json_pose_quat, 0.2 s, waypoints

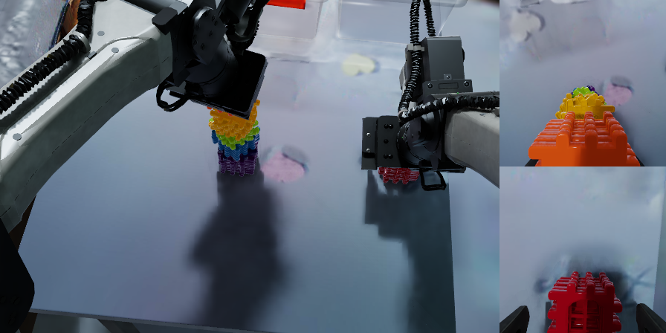R 376 -217 48, 41 -1 -91, -5 -100 -1, 85. L 384 19 178, 37 -14 -92, -36 -93 0, 49. Camera -31 -20 733, 49 2 -87, 0 -100 -2
{"right": {"position": [0.376, -0.217, 0.048], "rotation": [0.000, -0.977, 0.024, -0.210], "gripper": 0.085}, "left": {"position": [0.384, 0.019, 0.178], "rotation": [0.036, 0.963, -0.182, 0.198], "gripper": 0.049}}

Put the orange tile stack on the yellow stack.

{"right": {"position": [0.375, -0.218, 0.023], "rotation": [-0.007, -0.976, 0.041, -0.215], "gripper": 0.086}, "left": {"position": [0.390, 0.018, 0.160], "rotation": [0.040, 0.961, -0.181, 0.205], "gripper": 0.006}}
